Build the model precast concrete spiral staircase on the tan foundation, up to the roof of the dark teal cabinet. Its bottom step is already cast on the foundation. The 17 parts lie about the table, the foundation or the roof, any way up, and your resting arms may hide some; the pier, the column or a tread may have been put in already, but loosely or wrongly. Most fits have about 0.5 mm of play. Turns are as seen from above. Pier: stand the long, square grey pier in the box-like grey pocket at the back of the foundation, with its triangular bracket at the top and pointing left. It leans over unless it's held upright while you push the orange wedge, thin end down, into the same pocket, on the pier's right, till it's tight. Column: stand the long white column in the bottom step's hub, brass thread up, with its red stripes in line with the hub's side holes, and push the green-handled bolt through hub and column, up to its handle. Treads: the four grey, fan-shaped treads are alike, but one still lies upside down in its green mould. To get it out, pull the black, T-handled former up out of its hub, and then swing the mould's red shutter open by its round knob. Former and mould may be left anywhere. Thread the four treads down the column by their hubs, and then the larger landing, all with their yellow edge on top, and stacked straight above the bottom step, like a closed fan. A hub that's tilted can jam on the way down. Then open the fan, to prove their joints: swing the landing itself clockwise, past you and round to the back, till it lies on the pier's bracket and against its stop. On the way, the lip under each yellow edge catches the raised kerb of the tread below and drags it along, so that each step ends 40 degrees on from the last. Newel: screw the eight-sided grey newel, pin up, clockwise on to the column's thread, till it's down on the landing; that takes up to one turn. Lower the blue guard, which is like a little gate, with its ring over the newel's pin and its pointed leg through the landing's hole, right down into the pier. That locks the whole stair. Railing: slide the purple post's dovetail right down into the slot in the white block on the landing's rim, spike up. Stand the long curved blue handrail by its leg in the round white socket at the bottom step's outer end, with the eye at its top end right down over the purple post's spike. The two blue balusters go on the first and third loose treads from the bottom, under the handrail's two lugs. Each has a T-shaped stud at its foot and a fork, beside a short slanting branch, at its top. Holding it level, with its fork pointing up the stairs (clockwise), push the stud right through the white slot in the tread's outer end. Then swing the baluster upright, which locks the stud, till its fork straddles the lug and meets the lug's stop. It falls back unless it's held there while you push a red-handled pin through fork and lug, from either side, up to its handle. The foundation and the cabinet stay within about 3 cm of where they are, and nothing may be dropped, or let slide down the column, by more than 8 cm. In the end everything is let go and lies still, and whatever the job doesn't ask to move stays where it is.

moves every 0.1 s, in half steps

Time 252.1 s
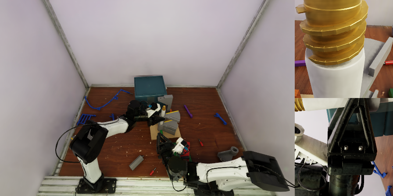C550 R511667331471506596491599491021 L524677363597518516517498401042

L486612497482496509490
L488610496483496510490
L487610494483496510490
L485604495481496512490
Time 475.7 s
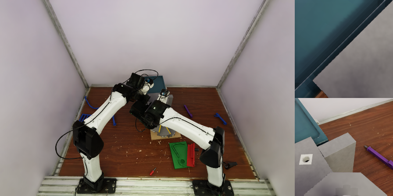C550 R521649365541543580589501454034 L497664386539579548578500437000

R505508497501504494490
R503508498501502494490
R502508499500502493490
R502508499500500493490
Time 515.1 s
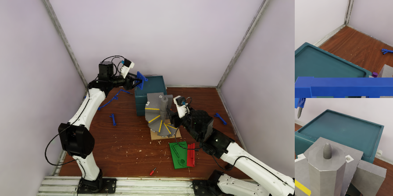C550 R529640357458523588588488545056 L490632397586525544549481415050

L576418448541534475490
L579424445539534476490
L579428442541536475490
L574438445539534479490
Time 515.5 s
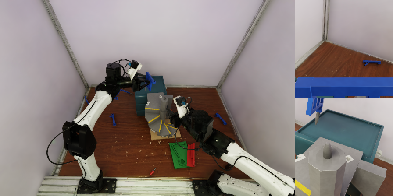C550 R529640357458523588588488545056 L503628391594513532533485407050

L576450444537534480490
L575464449532534480490
L555478464526526484490
L548490471520522487490
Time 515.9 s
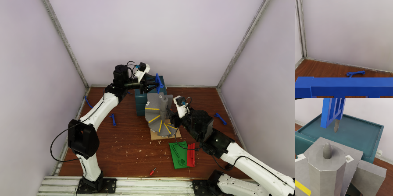C550 R529640357458523588588488545056 L514626385598504518519491402050

L542492472520518487490
L531484474521514489490
L528492476520514490490
L519498481518510491490
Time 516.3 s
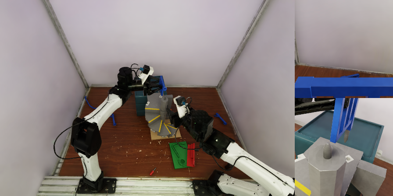C550 R529640357458523588588488545056 L519628383599501513513494401050

L514504484516508492490
L512506485515508493490
L510502487513506494490
L507498489513506494490
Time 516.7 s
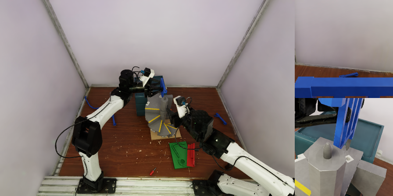C550 R529640357458523588588488545056 L520632383599501511511494401050

L506498487511504495490
L504500488511504495490
L504502488511504495490
L504494488511504495490
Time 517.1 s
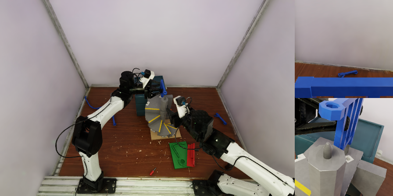C550 R529640357458523588588488545056 L520635383599502511511493401050

L504488488513504494490
L504484488513504494490
L504484488513504494490
L504484488513504494490
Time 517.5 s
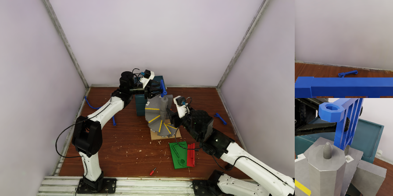C550 R529640357458523588588488545056 L520635383599501511511493401050

L504484488513504494490
L505486490511504495490
L502486492510502496490
L501488494505502497490
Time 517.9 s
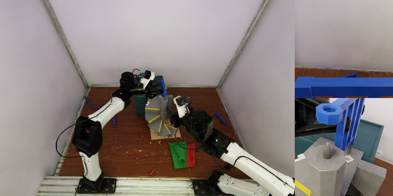C550 R529640357458523588588488545056 L521634381600499509509497400050

L499492498
L499494498
hold
hold
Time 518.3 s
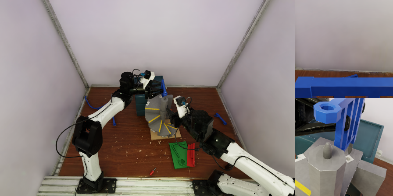C550 R529640357458523588588488545056 L521633381600498509509498400050

hold
L500502500
L499506503499498498490
L501512502
L502516503
L502512503
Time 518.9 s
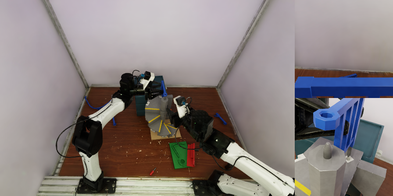C550 R529640357458523588588488545056 L521635381600498509509497400050

L500506504
L500504504
L500504504
L500506504
